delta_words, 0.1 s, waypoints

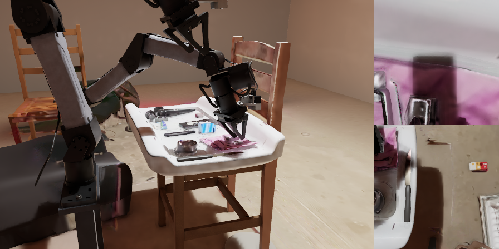R 20 21 681, 46 88 14, 29 1 -96, 92. L 158 296 902, 35 93 5, 42 -11 -90, 36. Camera 345, 0 28 96, 100 1 0

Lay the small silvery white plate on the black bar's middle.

R right 0 L left 3 down 1 away 4 cw 1 tipleft 1 close 1
